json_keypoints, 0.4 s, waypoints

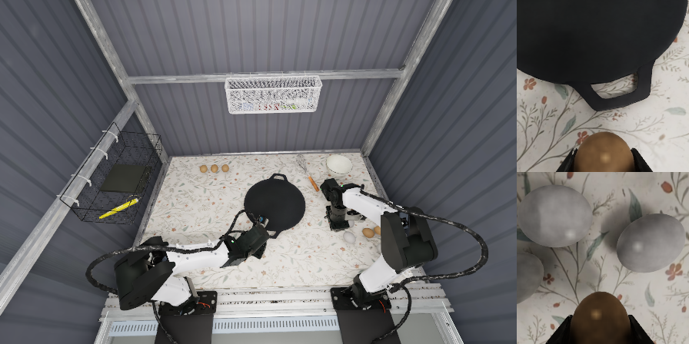R 259 -274 57, 0 -18 -98, -100 -2 1, 41. L 207 51 60, 53 -31 -79, -49 -87 0, 41. Camera -132 45 890, 64 0 -77, -2 -100 -2
{"right": {"points": [259.5, -252.5, 174.6, 289.4, -273.4, 56.3, 228.8, -274.4, 56.7]}, "left": {"points": [142.9, 88.1, 154.8, 191.9, 25.1, 60.2, 221.8, 77.9, 60.0]}}

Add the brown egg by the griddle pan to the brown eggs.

{"right": {"points": [221.5, -150.0, 200.9, 258.6, -156.4, 83.4, 205.6, -178.1, 81.8]}, "left": {"points": [268.5, 153.3, 162.4, 326.7, 101.5, 66.8, 346.5, 154.7, 67.0]}}
